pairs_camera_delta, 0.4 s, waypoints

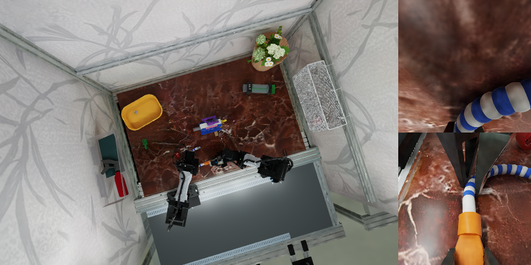R 78 189 1350, -80 29 52, -31 -95 6, 25. L -14 213 1354, 31 7 95, 16 -99 2, 15. Camera 1378, 0 -5 -100

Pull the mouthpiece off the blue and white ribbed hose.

R: position x=+13 y=-3 z=-1 grip=-11 | L: grip=-12
